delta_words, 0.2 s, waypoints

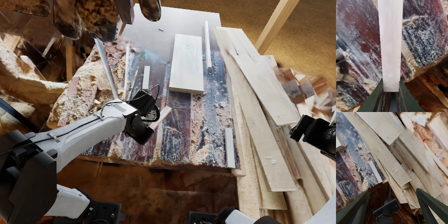R 423 392 184, 26 88 39, 83 1 -56, 92. L -59 615 288, 14 97 18, 81 -1 -59, 29. Camera 700, 6 83 55, 100 -7 0

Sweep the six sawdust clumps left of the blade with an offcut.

R right 0 tipaway 0 L left 3 down 3 tipleft 1 close 29
